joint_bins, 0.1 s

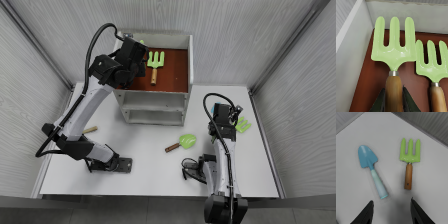R joints -4 41 36 -51 22 34, 197 -306 145, 50 -41 -76, -68 -73 -5, 49. L joints -35 81 105 -71 -30 -29, 316 115 381, 78 8 -62, 12 -99 2, 22. Camera -183 -45 904, 49 2 -87, 7 -100 2

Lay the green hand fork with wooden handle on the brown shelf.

118 132 121 140 126 123 140 128 127 123 130 127 127 0
